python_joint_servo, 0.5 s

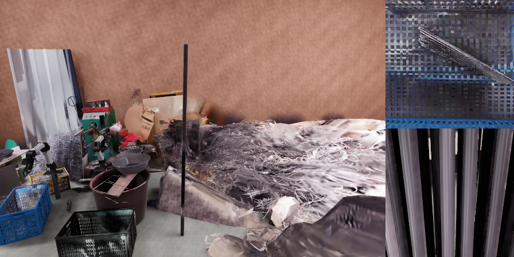R joints -6 58 67 -90 -16 17, 155 -282 597, 18 25 -95, -36 -88 -30, 37. L joints 175 103 93 -70 22 68, -363 404 561, -13 38 -92, 96 26 -3, 95. Camera -2707 -1062 1608, 95 -19 -24, -19 -98 0
right.servo_j([-0.110, 1.010, 1.161, -1.564, -0.271, 0.301])
right.gripper.move(0.037)
left.servo_j([3.052, 1.792, 1.628, -1.230, 0.376, 1.184])
left.gripper.move(0.095)

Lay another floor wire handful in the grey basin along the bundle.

right.servo_j([-0.425, 1.158, 1.337, -1.532, -0.190, 0.189])
right.gripper.move(0.000)
